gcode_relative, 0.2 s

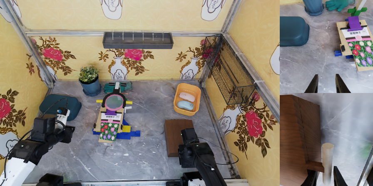R 134 -298 66, 20 -1 -98, -98 -1 -20, 27. L 237 257 202, 69 -14 -71, -20 -98 0, 29. Camera -133 -62 902, 64 -2 -76, -2 -100 1

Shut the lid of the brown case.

T1 G91 G1 X-4.0 Y-0.1 Z18.1 A0.0 B0.3 C-0.1 S28.4
T2 G91 G1 X0.0 Y0.0 Z0.0 A0.0 B0.0 C0.0 S30.2
